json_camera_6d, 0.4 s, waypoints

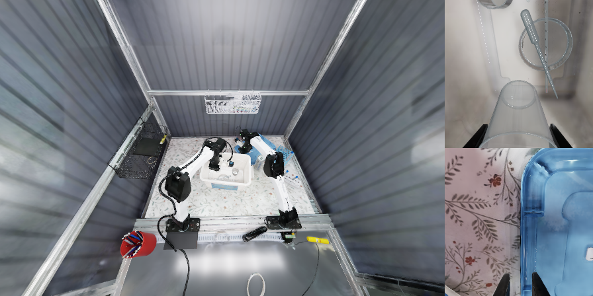R 169 46 1044, -13 50 86, 80 -46 39, 20. L -39 127 855, 7 53 84, -19 84 -51, 53. Camera 902, 0 -63 -77
{"right": {"position": [0.169, 0.046, 1.044], "rotation": [-0.591, -0.734, 0.335, 0.796, -0.464, 0.387], "gripper": 0.020}, "left": {"position": [-0.039, 0.127, 0.855], "rotation": [0.980, 0.123, -0.155, -0.186, 0.837, -0.515], "gripper": 0.053}}

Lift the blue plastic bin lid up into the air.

{"right": {"position": [0.170, 0.058, 1.061], "rotation": [-0.593, -0.734, 0.332, 0.796, -0.472, 0.378], "gripper": 0.020}, "left": {"position": [-0.053, 0.148, 0.919], "rotation": [0.977, 0.168, -0.129, -0.211, 0.789, -0.577], "gripper": 0.049}}
